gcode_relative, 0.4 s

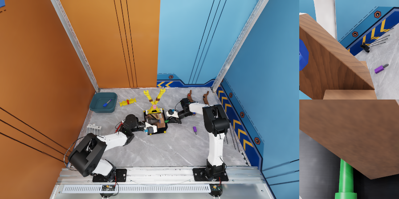R 360 -85 30, -11 81 -57, 99 13 -1, 20. L 237 -10 215, 13 -99 0, -71 -9 -70, 33. Camera -129 51 876, 64 1 -76, 0 -100 -1

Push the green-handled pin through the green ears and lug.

T1 G91 G1 X-0.2 Y-0.3 Z0.0 A0.0 B0.0 C0.0 S0.0
T2 G91 G1 X0.1 Y-0.1 Z0.7 A0.0 B0.0 C0.0 S0.0
